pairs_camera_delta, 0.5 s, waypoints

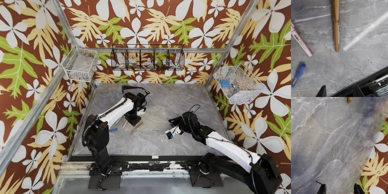R 179 177 817, -50 -2 87, -44 -85 -28, 30. L -89 179 811, -8 68 73, 72 55 -43, 31. Camera 884, 0 -63 -78

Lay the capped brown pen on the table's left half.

R: rotation rx=+0.0 ry=+0.1 rz=+0.0 grip=+1 | L: position x=-6 y=-5 z=-23 rotation rx=-0.8 ry=+0.0 rz=+0.5 grip=+1
